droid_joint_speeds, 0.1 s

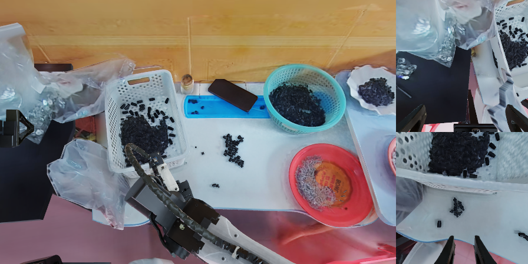R joints 57 67 41 -34 18 29, 200 -24 103, 53 23 -82, 38 -92 -1, 26. L joints 12 77 98 -84 5 12, 273 272 297, 45 0 -89, -2 -100 -1, 93. Camera 40 -101 728, 46 0 -89, -1 -100 0

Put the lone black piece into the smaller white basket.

[0.33, 0.37, -0.23, 0.67, 0.13, 0.09, 0.73, 0.00, 0.00, 0.00, 0.00, 0.00, 0.00, 0.00]
